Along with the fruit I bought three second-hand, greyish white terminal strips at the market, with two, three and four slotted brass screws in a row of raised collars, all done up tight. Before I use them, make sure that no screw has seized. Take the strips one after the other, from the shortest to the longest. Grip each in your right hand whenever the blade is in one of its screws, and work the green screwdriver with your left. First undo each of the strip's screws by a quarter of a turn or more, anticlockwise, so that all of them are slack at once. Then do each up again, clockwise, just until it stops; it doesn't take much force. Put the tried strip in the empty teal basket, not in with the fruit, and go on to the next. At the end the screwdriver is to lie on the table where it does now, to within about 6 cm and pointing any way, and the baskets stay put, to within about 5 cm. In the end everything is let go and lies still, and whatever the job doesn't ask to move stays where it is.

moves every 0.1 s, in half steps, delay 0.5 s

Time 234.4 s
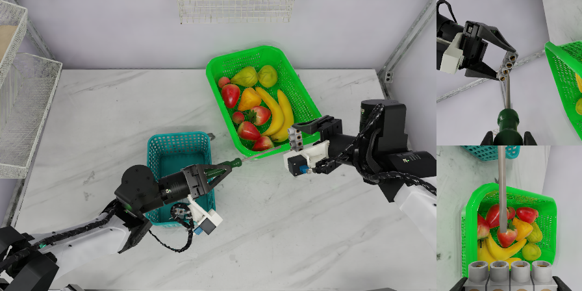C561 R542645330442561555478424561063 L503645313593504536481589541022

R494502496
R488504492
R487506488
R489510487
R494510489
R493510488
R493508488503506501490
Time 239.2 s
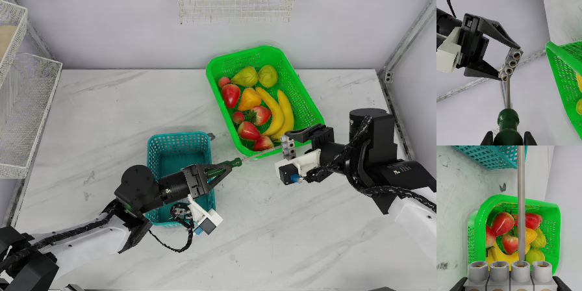C561 R538647327442561555478424561063 L503645313593503536481590540022

R485500493500494500490
R482500492500494500490
R486502492
R492502495
R497502497
R497502497
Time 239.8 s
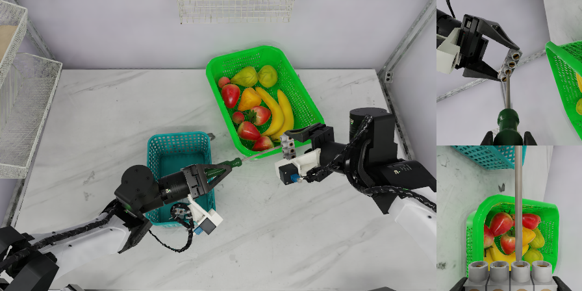C561 R537646327442560555477423560063 L503645313593503536481590540022

R497502497
R497502497
R497502497
R497502497
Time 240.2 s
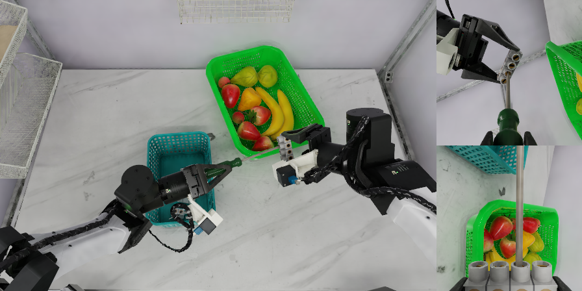C561 R536646326441560554476423560063 L503645313593503536482590540022

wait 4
R499504498 L499502498455500483490
R500508500 L499502498410500466490
R500512500 L498502501373500452490
R499514498 L500504500353500444490
R500516496 L499504498343502440490
R502518495 L499504498338502439490
R503516492 L500504500336502438490
R505514490 L499504498333502437490
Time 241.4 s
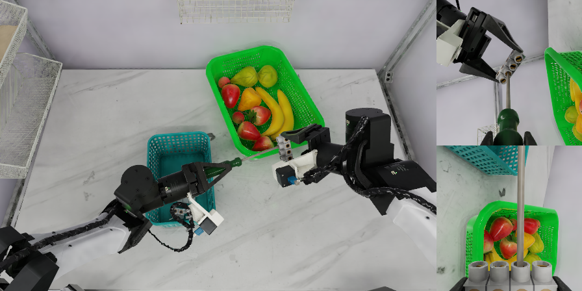C561 R536646326441560554476423560063 L503645313593502536490597521022

R504510488 L499504498333502437490
R505508485 L499504498333500437490
R505506485 L501504497370502451490
R504504488 L501504497406502465490
